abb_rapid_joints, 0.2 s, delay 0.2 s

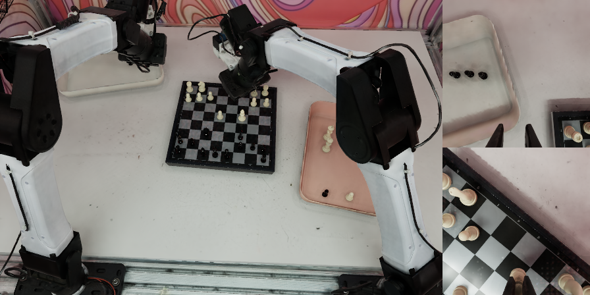R joints 35 132 111 -46 0 -2, 445 2 59, 32 23 -92, 59 -81 0, 8. L joints -13 113 88 -29 -3 -6, 503 203 112, 58 -6 -81, -9 -100 2, 17. Camera -126 1 708, 53 4 -85, 5 -100 -1
T_ROB_R: MoveAbsJ [35.0,131.9,111.1,-46.1,-0.2,-1.7], vmax, fine, tool0;
T_ROB_R: g_MoveTo 7.7;
T_ROB_L: MoveAbsJ [-12.9,113.1,88.2,-29.1,-3.5,-6.4], vmax, fine, tool0;
T_ROB_L: g_MoveTo 16.8;

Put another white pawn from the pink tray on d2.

T_ROB_R: MoveAbsJ [35.6,134.4,114.8,-49.5,0.2,-0.6], vmax, fine, tool0;
T_ROB_R: g_MoveTo 0.0;
T_ROB_L: MoveAbsJ [-7.3,123.7,102.4,-32.3,-0.2,-1.1], vmax, fine, tool0;
T_ROB_L: g_MoveTo 15.9;
